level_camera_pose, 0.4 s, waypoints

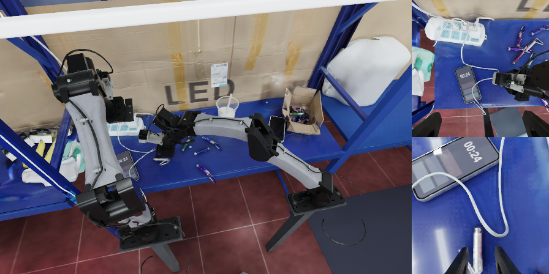R -201 762 517, -58 82 2, 3 -1 100, 32. L -285 506 474, -7 87 48, 99 -1 17, 92. Camera 815, 0 79 62, 100 1 0
R450691379442582502503499600032 L429626369493587548599499517092

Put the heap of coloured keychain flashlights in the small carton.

R451700378446584501503501600032
